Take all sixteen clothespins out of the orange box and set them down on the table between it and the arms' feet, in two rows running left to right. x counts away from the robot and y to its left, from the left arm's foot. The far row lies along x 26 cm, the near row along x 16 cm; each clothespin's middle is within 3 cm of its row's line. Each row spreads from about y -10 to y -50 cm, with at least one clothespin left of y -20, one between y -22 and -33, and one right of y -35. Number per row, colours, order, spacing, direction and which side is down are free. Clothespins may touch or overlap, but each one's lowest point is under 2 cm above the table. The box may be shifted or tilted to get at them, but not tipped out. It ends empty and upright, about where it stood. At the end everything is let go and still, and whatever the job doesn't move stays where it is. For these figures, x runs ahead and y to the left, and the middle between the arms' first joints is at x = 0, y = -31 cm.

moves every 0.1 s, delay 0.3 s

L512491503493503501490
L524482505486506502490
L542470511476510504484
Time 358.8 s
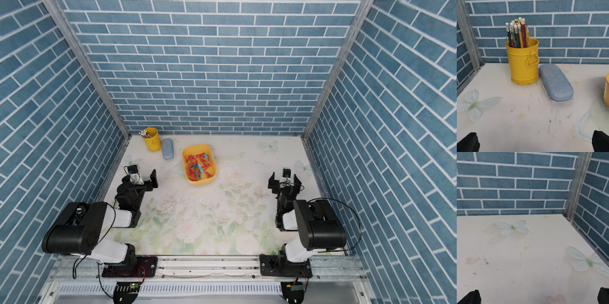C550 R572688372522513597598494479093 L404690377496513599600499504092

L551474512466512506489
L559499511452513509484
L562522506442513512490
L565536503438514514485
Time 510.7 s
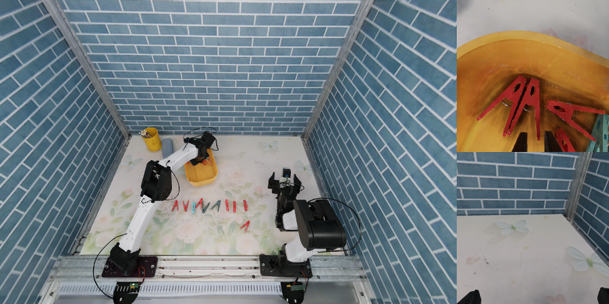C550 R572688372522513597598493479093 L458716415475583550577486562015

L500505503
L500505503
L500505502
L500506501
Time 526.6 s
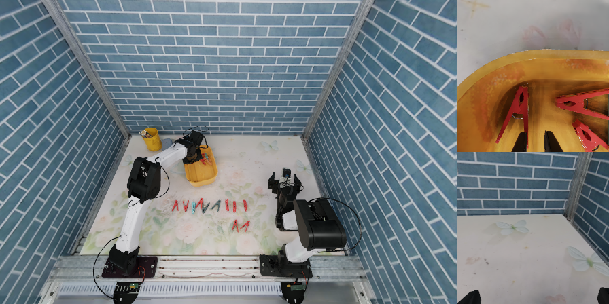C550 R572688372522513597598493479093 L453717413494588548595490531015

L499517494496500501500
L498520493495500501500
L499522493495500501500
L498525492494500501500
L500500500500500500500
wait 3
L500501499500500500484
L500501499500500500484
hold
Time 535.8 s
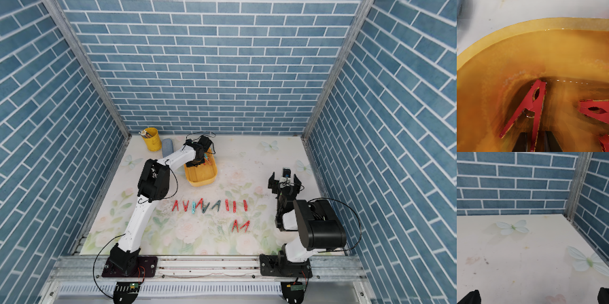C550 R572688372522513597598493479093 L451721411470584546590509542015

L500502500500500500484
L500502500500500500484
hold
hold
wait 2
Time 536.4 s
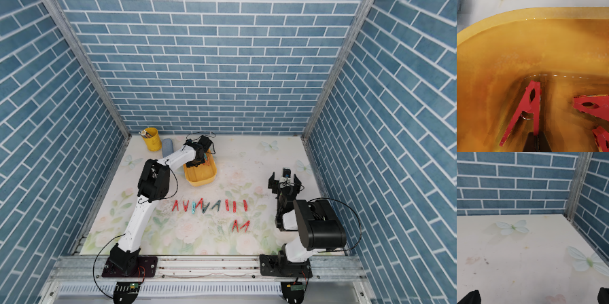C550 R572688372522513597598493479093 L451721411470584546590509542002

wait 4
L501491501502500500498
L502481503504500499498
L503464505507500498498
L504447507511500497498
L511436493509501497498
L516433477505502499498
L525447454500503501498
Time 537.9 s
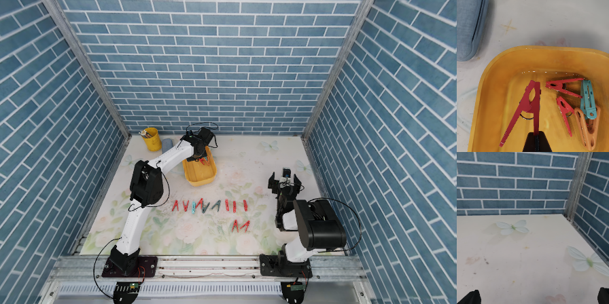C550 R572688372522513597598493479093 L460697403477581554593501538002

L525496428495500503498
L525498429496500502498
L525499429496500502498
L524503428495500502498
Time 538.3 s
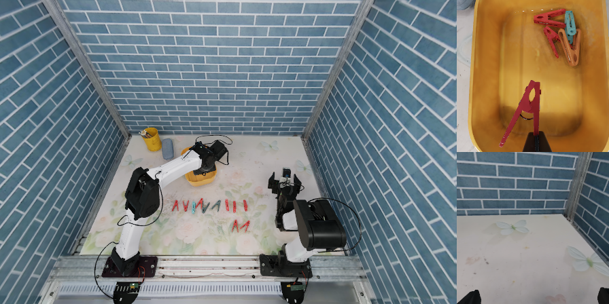C550 R572688372522513597598493479093 L473696378480584550595505531002

L524506428495500502498
L523511428494500502498
L523514428494500502498
L523520429494500502498
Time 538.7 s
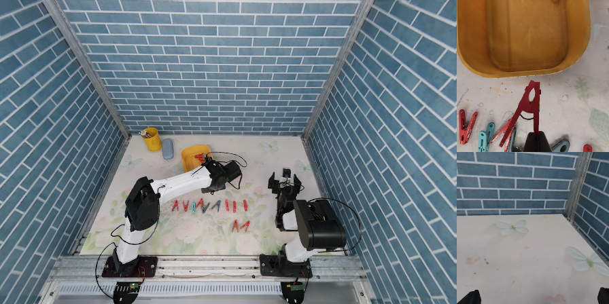C550 R572688372522513597598493479093 L484697355482586548597507525002

L522527430493499502498
L517536439493498504498
L511545448493498506498
L504546464494497507498
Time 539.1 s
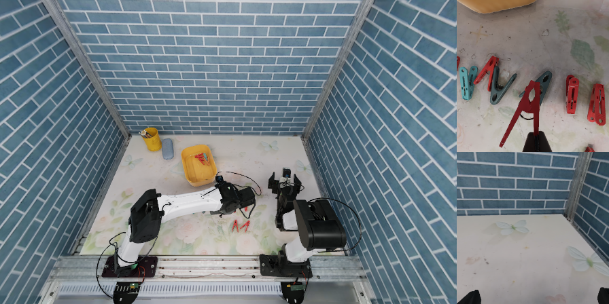C550 R572688372522513597598493479093 L496700332487588546598505518002

L500543476496497505498
L498536488497496504498
L496531493498497503498
L496524496499497503498
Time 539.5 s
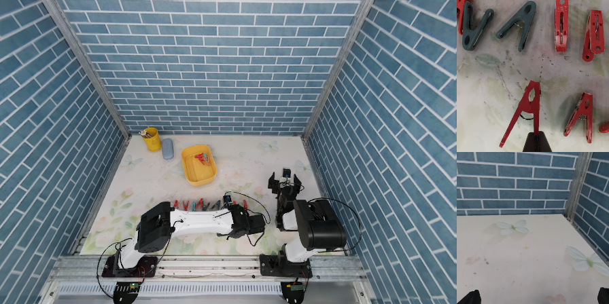C550 R572688372522513597598493479093 L501711318486590542598508516002

L495520497499498504498
L496516497499498504515
L494515497498499505515
L493513496498499505512
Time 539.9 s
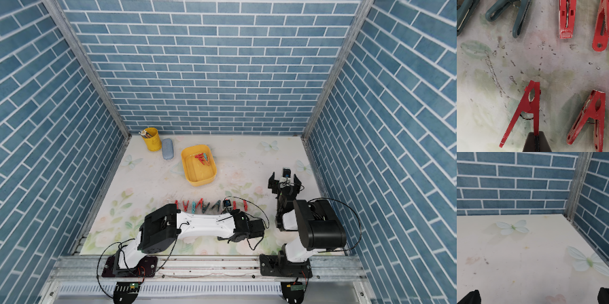C550 R572688372522513597598493479093 L501716317486590541598507518002

L493513496498499505500
L492512496498499506500
L492512496498499506500
L492510496498499505500
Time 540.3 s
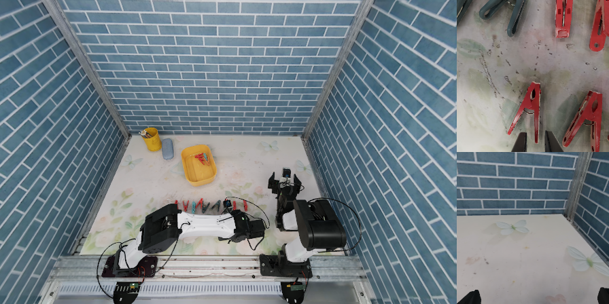C550 R572688372522513597598493479093 L502716318487590542598506518016

L494505497499499504500
L495500498
L497499499
hold
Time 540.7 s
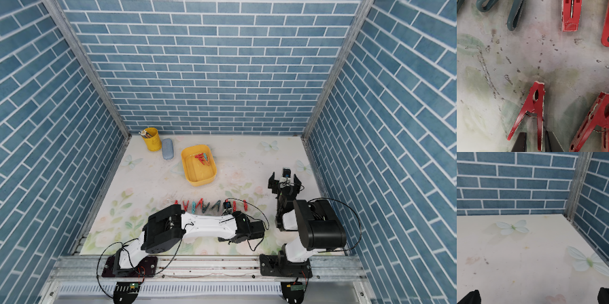C550 R572688372522513597598493479093 L501720317484590540598509519016

hold
hold
L502499501
L502499501
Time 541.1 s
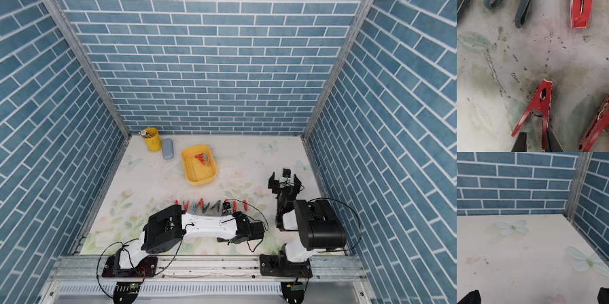C550 R572688372522513597598493479093 L499720316481590540597512519016

L502499501
L502499501
L502499501
hold
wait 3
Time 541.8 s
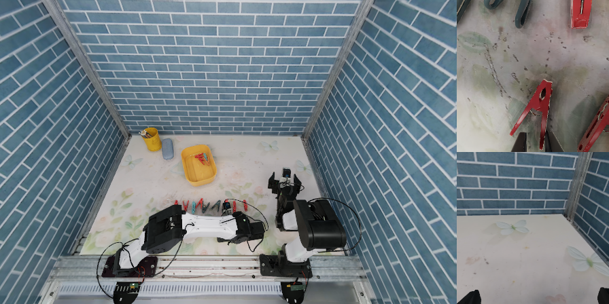C550 R572688372522513597598493479093 L500719316482590540597511519016

L501493500
L501486499
L497472509
L491460518
L481454541500499499500
L473449562501497497500
L467452578502494493500
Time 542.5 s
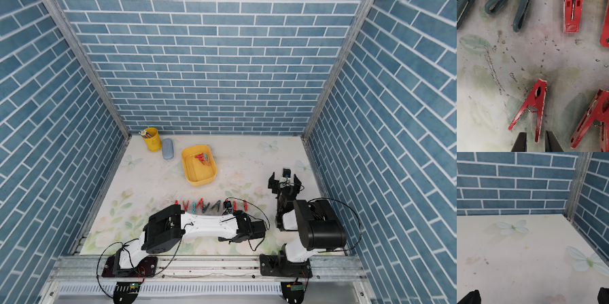C550 R572688372522513597598493479093 L501716317482590540597511519016

L467457581503493491500
L470467580504492489500
L475473579505491486500
L478477580506489483500
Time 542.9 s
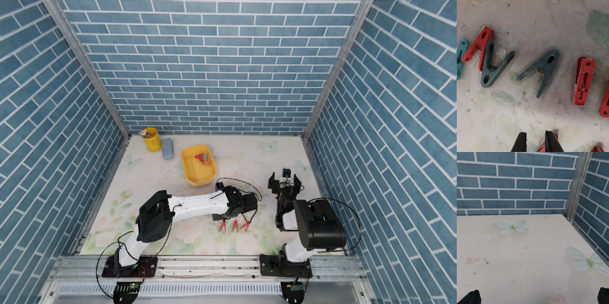C550 R572688372522513597598493479093 L490705340480591537595508530016

L480479581506488480500
L482484582505487480500
L482492583504487480500
L484505576502488483500
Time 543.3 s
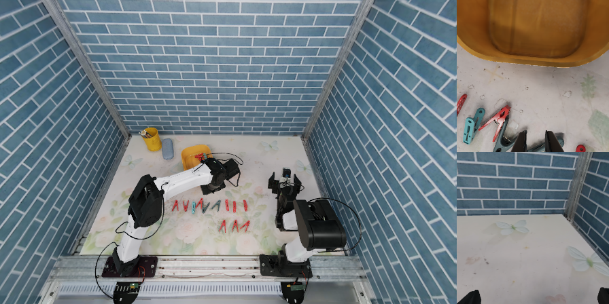C550 R572688372522513597598493479093 L479699366485591538589496546016

L485512568501488484500
L493513550501490485500
L498512537501491486500
L504510521501494489500
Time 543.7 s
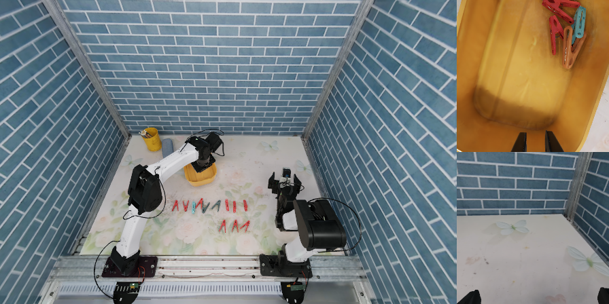C550 R572688372522513597598493479093 L471698390492592539578482560016

L509509515502496491500
L510505509502498493500
L509501508503499494500
L507499508503500496500
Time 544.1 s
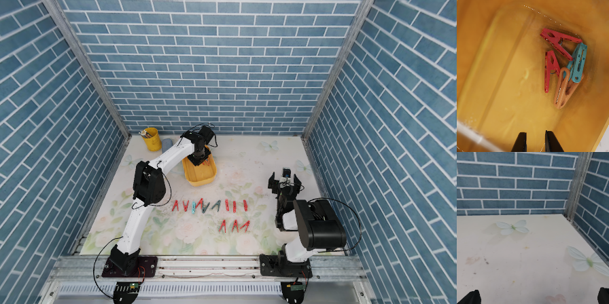C550 R572688372522513597598493479093 L468703400497593536569476569016

L506499507503500496500
L505499507503500497500
L505499507503500497500
L505500505502501497500
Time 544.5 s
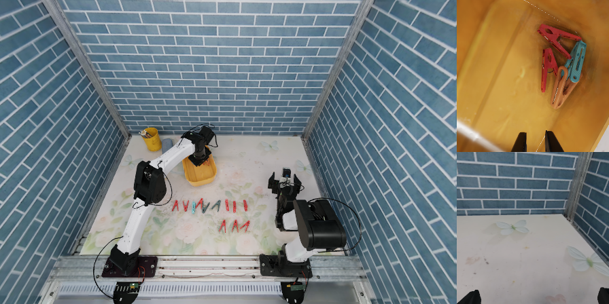C550 R572688372522513597598493479093 L469704401498593537568474569016

L503500503
L502501501
hold
hold
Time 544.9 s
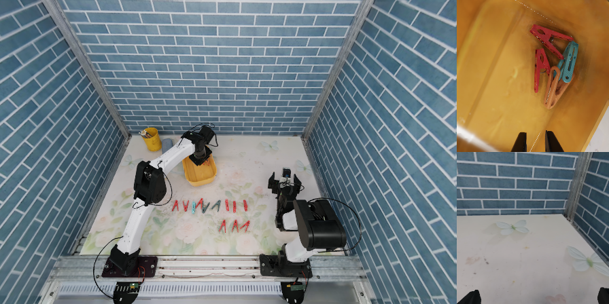C550 R572688372522513597598493479093 L470703402501592539567470568016

hold
hold
hold
hold
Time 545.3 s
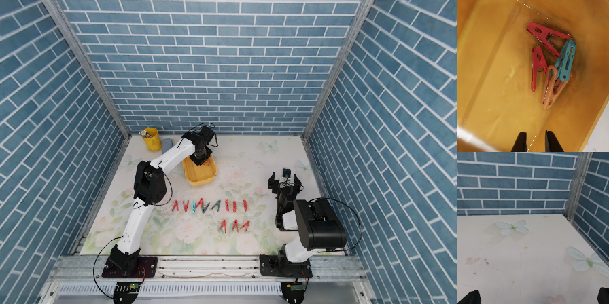C550 R572688372522513597598493479093 L471704402502592539567470568016

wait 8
L498506508501501500500
L497514517503502500500
L496522523504503500500
L495531527504503500500
L495533523502502501500
L497528518
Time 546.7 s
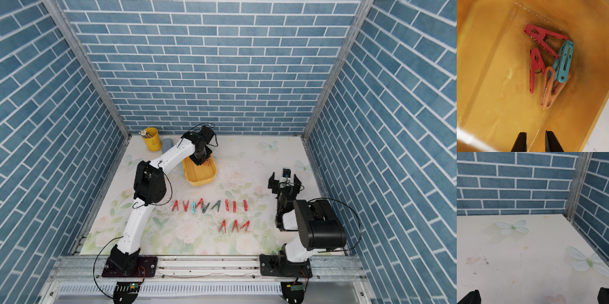C550 R572688372522513597598493479093 L471705405503591541568468566016

L500519512
L502510510
L502504510503501498500
L501503509503500499500
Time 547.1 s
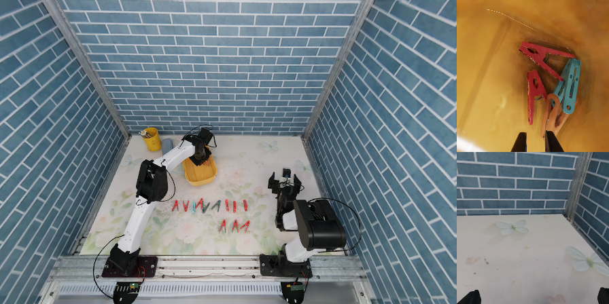C550 R572688372522513597598493479093 L469714408501592540570470565016

L501504507
L499504505
L499505504
L499505504
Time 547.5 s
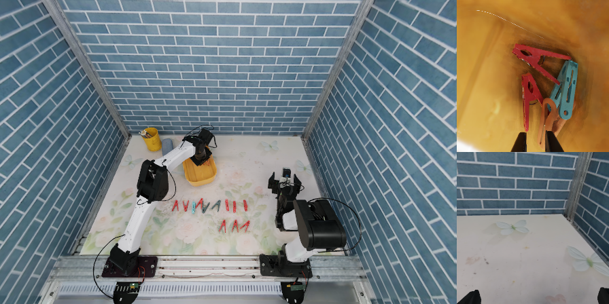C550 R572688372522513597598493479093 L469714410503591542570468564016

L498505503
L498505502
L498506501
L498505500
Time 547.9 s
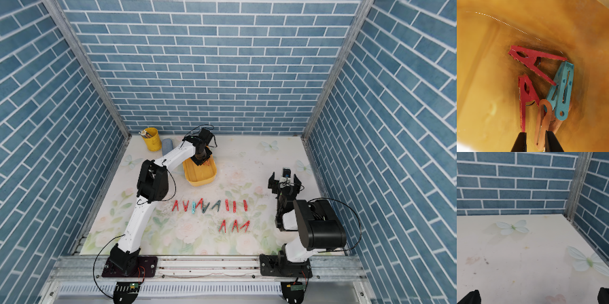C550 R572688372522513597598493479093 L470713411503590543570467563016

L499503500
hold
hold
hold
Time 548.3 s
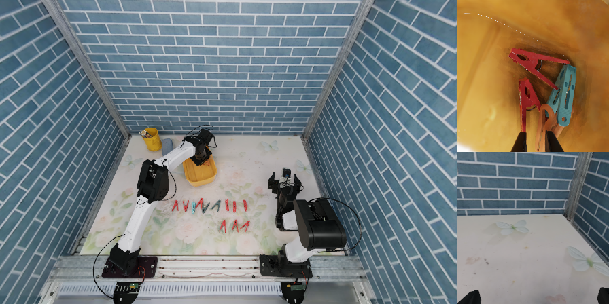C550 R572688372522513597598493479093 L469715411503590543570468564016

hold
L499502500
L499505499499500500500
L499507499
L499508499498500501500
L499510498
L500510498
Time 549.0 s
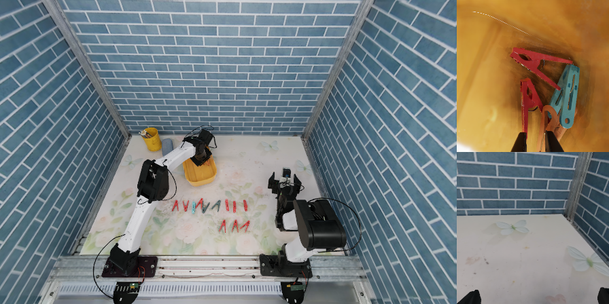C550 R572688372522513597598493479093 L469716411503591542570468564016

L500507499498500501500
L500507499
L500508499
L500506499498500500500
